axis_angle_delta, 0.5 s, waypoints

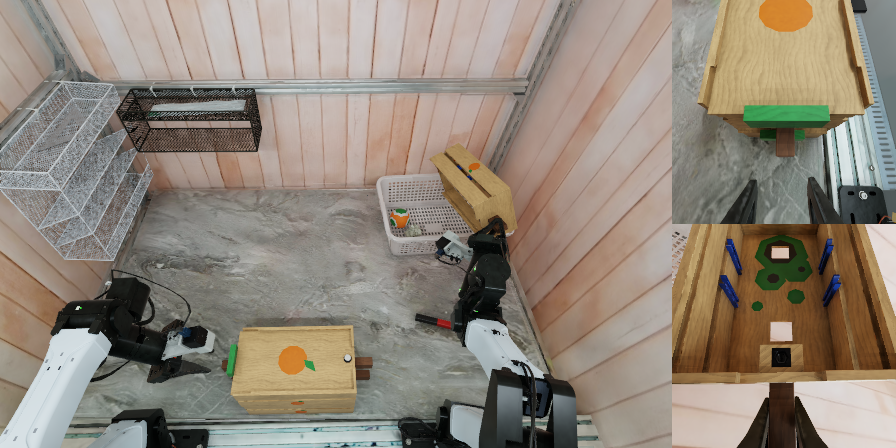R 368 -430 273, 87 -49 11, 13 43 89, 16. L 125 189 166, 0 -71 -71, -100 0 0, 33. Camera -119 -62 882, 63 -1 -77, -2 -100 0

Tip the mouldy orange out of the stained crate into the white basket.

right position: -0.3 -0.4 0.9; rotation: 0.13 -0.89 -0.44 3.2; gripper: 0.0
left position: 0.0 0.0 0.0; rotation: 0.55 0.73 0.40 0.1; gripper: 3.4
